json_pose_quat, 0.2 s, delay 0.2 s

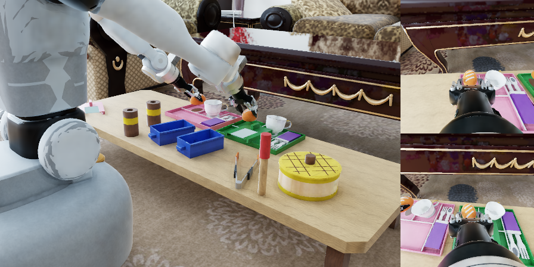R 761 -87 247, 64 4 -77, 6 -100 0, 60. L 783 203 245, 74 -5 -67, -7 -100 0, 58. Camera -434 -880 733, 70 61 -37, 66 -75 1
{"right": {"position": [0.761, -0.087, 0.247], "rotation": [0.010, -0.940, -0.026, -0.341], "gripper": 0.060}, "left": {"position": [0.783, 0.203, 0.245], "rotation": [0.011, 0.912, -0.032, 0.409], "gripper": 0.058}}

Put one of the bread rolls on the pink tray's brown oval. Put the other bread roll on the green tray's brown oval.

{"right": {"position": [0.760, -0.090, 0.223], "rotation": [0.011, -0.943, -0.026, -0.332], "gripper": 0.057}, "left": {"position": [0.779, 0.202, 0.222], "rotation": [0.011, 0.926, -0.033, 0.375], "gripper": 0.056}}
